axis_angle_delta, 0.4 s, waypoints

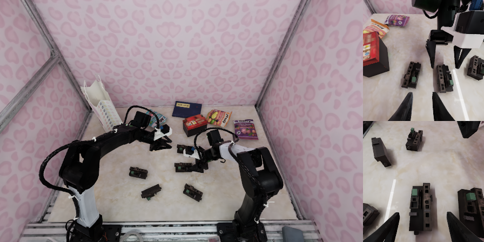R 296 -96 59, 1 79 -61, 100 1 2, 73. L 364 3 128, -1 -84 -54, -100 0 2, 31. Camera -121 -61 880, 65 0 -76, -1 -100 -1

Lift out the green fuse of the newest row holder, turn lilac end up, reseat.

right position: -0.4 -0.2 -4.2; rotation: -0.55 0.80 -0.23 2.1; gripper: 7.3
left position: 0.0 0.0 0.1; rotation: 0.93 0.00 -0.36 0.4; gripper: 3.2
